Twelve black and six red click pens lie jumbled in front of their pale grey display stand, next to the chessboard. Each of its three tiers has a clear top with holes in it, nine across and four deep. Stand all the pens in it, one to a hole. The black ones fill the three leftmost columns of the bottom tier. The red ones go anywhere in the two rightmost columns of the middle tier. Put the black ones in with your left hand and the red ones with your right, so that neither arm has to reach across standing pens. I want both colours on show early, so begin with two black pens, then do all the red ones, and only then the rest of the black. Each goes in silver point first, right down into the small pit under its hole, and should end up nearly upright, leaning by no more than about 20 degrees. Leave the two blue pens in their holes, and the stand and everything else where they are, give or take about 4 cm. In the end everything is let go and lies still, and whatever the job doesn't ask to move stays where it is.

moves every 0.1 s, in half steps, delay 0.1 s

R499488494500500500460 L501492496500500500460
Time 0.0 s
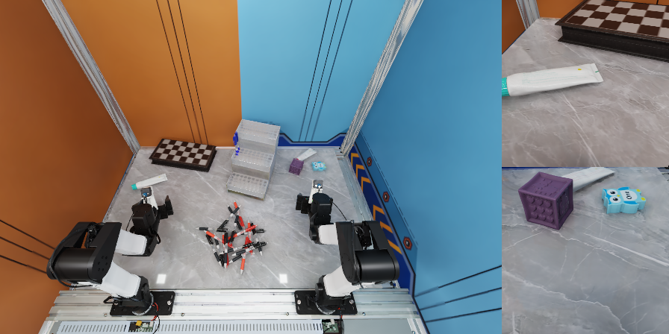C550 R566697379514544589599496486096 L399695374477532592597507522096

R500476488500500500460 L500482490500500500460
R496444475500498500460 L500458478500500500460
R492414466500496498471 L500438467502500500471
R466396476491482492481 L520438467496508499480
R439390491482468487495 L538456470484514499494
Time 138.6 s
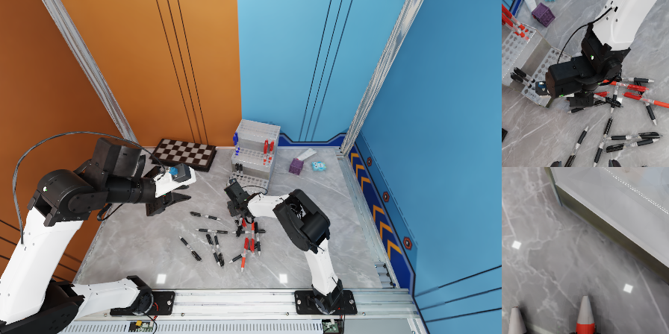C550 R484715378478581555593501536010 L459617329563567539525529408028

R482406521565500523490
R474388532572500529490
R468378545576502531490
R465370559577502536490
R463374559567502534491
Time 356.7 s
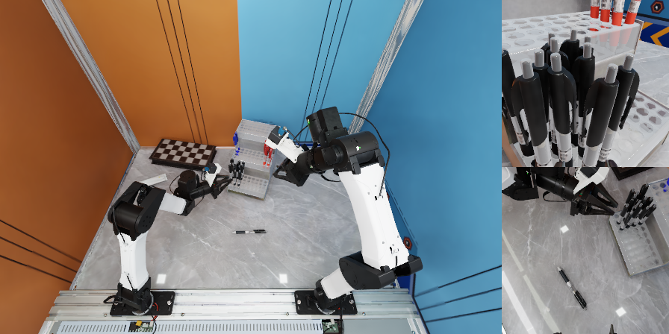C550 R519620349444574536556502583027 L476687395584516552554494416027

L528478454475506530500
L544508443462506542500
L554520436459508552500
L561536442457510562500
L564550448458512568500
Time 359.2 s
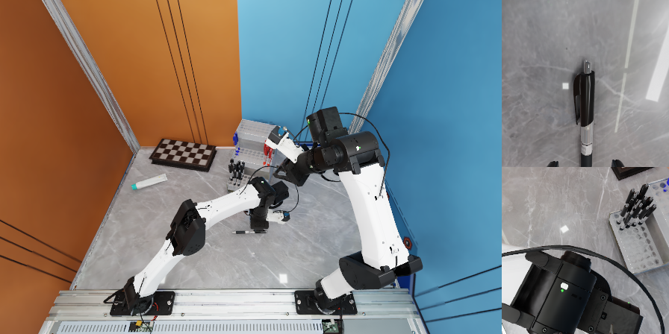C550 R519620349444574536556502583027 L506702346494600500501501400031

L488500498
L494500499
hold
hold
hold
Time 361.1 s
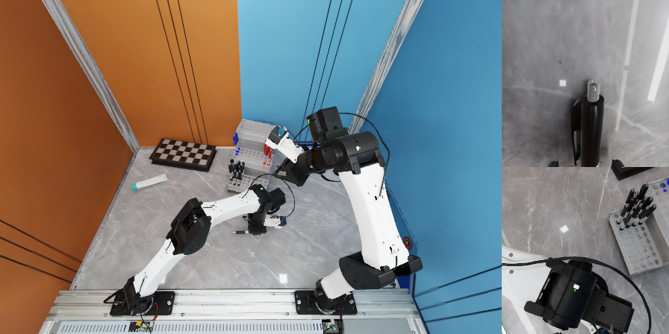C550 R519620349444574536556502583027 L504714346492600499502500400031

L500520502
L498520500
L498520500
L498518500
L500512500
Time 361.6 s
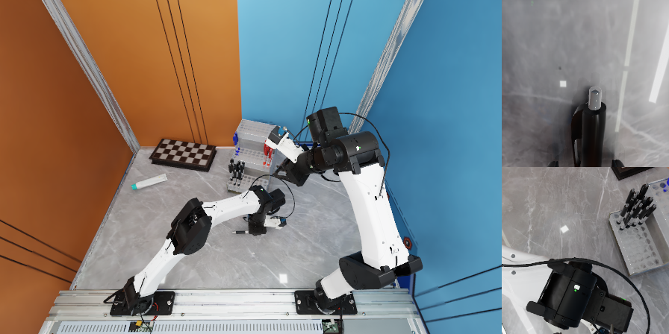C550 R519620349444574536556502583027 L504715346492600500502500400031

L500506500
L500504500
L500506500
L500506500
L500504500
L500504500
L500506500
L500504500
L498504500
L498504500
L498504500500500502475
L498504500500498502475
L499504496498498502487
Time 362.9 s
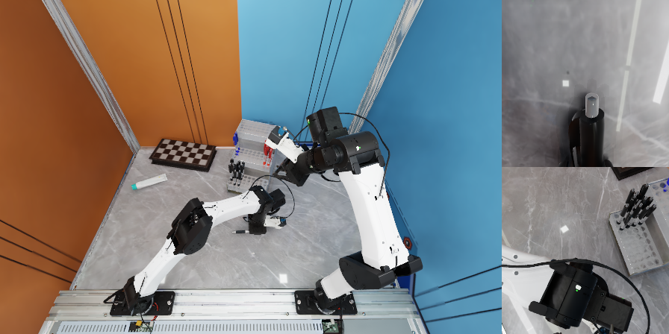C550 R519620349444574536556502583027 L504716347492600501502501400017

L497504493498500502494
L497504493498500502494
L497504493498500502494
L497504493
L497504493
L497496493
L495488493
L504460503499494492490
L512432514499488484490
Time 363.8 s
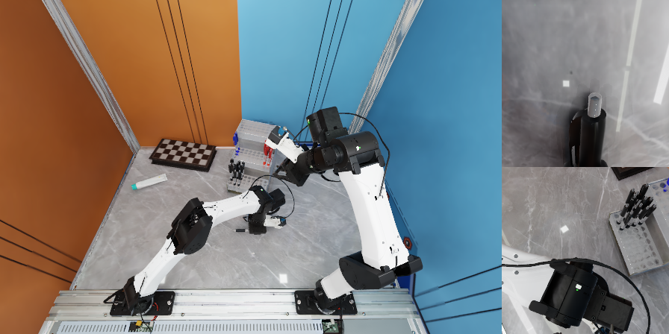C550 R519620349444574536556502583027 L504716347492600501502501400014

L524390549504472454490
L538348588513456425490
L536302622523448401490
L537264640532444386490
L538240643540452377490
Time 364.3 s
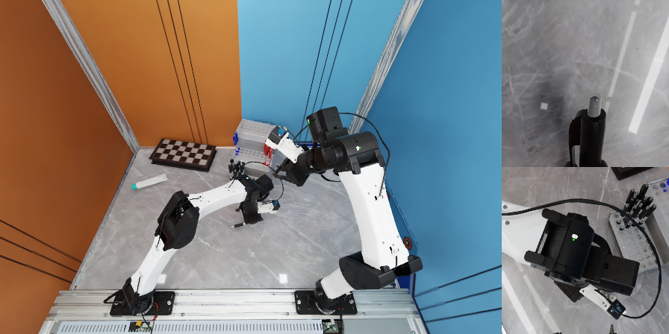C550 R519620349444574536556502583027 L501706357515599500524496403014

L535234638546460374490
L512236628552472373490
L489230622559478372490
L452224599568486378490
L428212579577494381490
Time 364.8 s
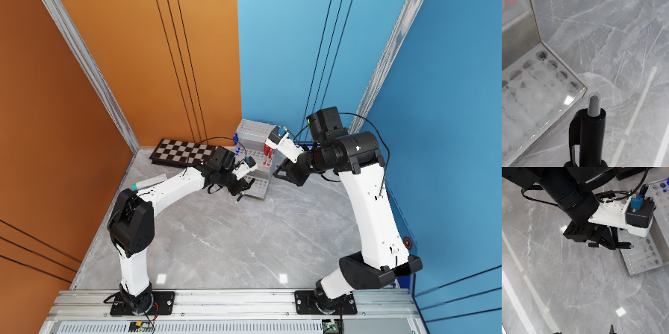C550 R519620349444574536556502583027 L496676380566570527548488413014

L404206536593502396490
L388204505605506409490
L394244482612504428490
L402286469616502441490
L435394477588500460490
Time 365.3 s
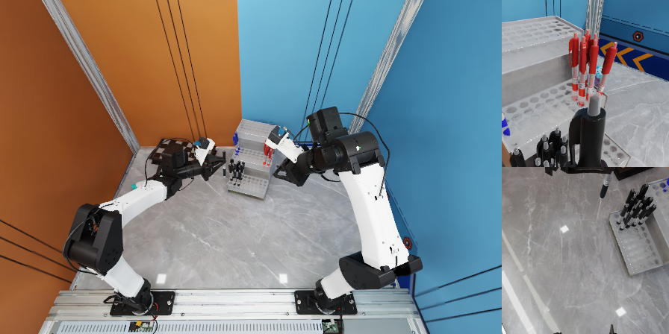C550 R519620349444574536556502583027 L473650389585516551552494415014

L458484487561498474490
L483542505533498483490
L499574520512496492490
L517532529514498492490
L533488534522500492490
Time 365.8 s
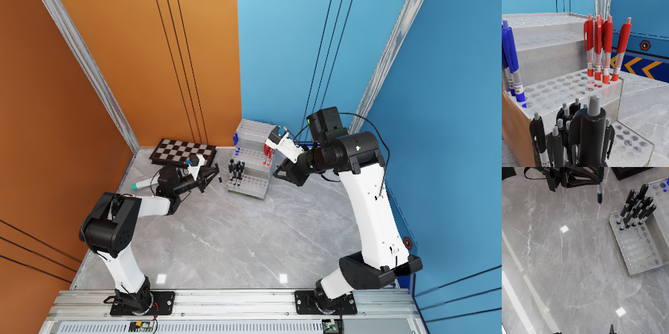C550 R519620349444574536556502583027 L467670390585505553553496415014

L537450533528502491490
L537428531532502491490
L523414522532500491490
L511414516530498491490
L506418513528496491490
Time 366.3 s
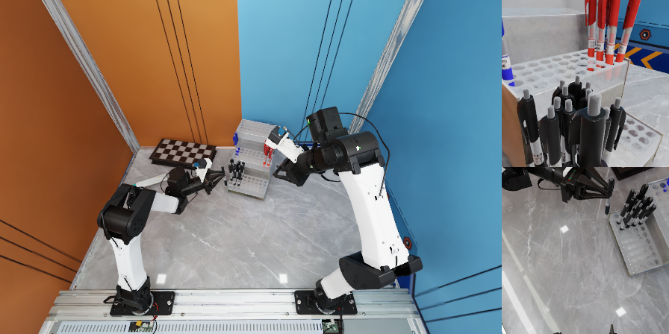C550 R519620349444574536556502583027 L472677394586506551551494414014

L504420513528496491490
L504422511528496493490
L504422511528498493490
L505428509524498492490
L503440505519498493490
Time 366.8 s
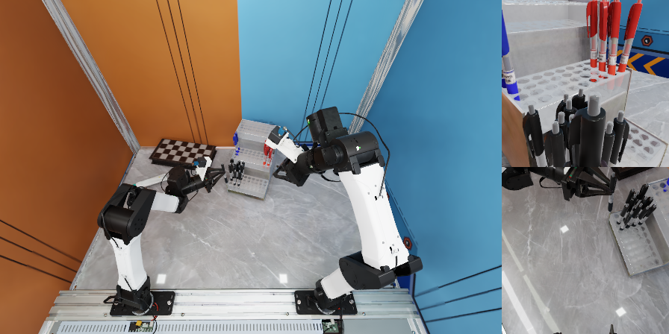C550 R519620349444574536556502583027 L472673395586502552552498414014

L500460500513498496490
L500472498507500497490
L498480498
L498488498
hold
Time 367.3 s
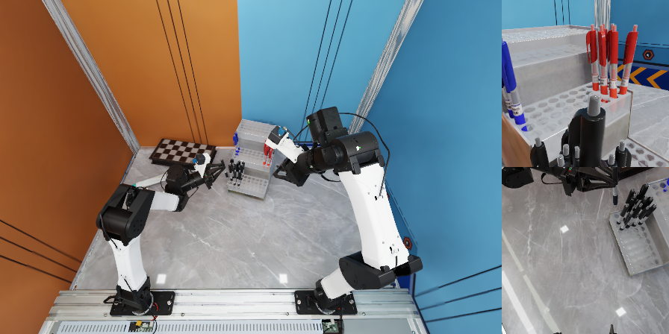C550 R519620349444574536556502583027 L472667396585496552552503415014

hold
L500504500
L500504500
L500504500
L500504500
L502504498
L502504498
L500504500
L500504500
L502510502
L504514501
L505526505
L507538505496500499490
L509548508
L509558508
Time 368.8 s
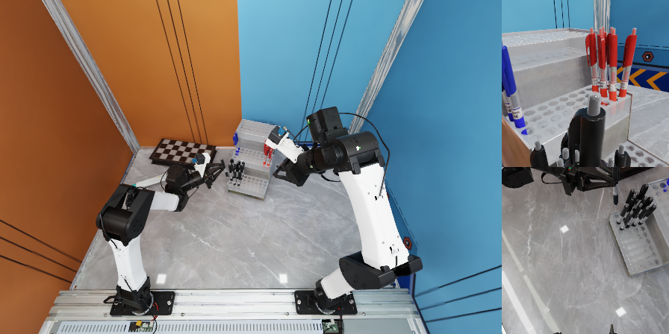C550 R519620349444574536556502583027 L473667396585495552552503415014

L507554507
L505546505
L505534505
L503530505
L503526505
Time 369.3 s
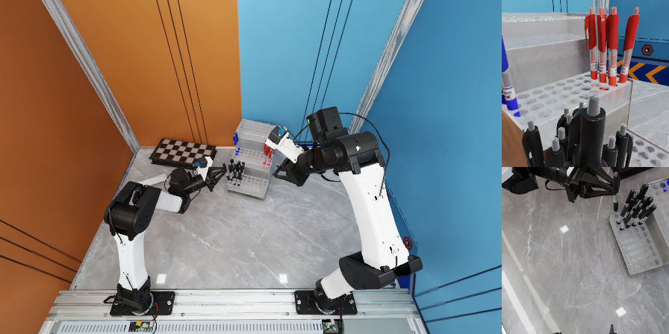C550 R519620349444574536556502583027 L474673396586496551551501414014

L501524504
L501524504
L501524504
L501526504
L502524502
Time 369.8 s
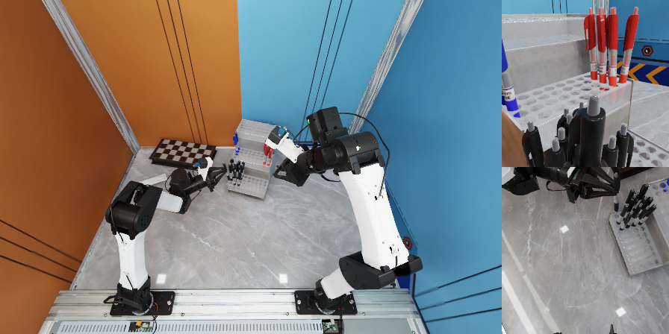C550 R519620349444574536556502583027 L474674396586496551551502414014

L500512502
hold
hold
hold
hold
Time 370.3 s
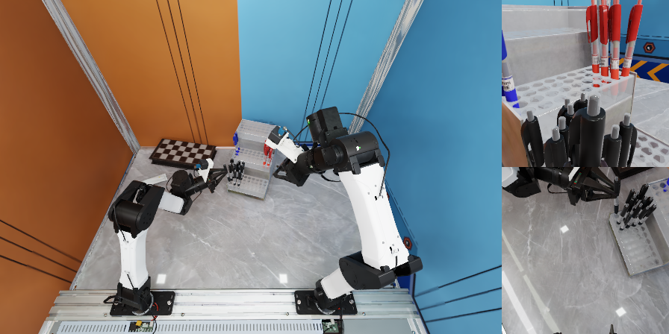C550 R519620349444574536556502583027 L474676397585496552552502415014

hold
L500506500
L500508500
L502516500
L502524502
L505532505495500503490
L507532505495500505490
L510526510492500509490
